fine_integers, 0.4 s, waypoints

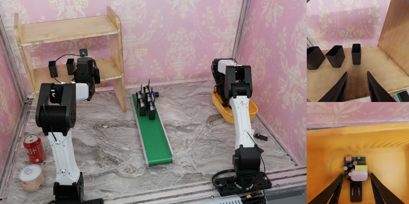R 477 -460 19, -4 -41 -91, -100 5 2, 64. L 519 226 254, 98 3 -21, 2 -100 0, 46. Camera -587 152 852, 80 -16 -58, -20 -98 0
47689,-45952,1851,19358,-20175,3959,6382,51918,22577,25351,-24240,-257,-19677,4565

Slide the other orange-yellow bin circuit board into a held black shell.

47764,-45967,1959,19341,-20155,4003,6440,53063,22000,25889,-24231,40,-19997,4636
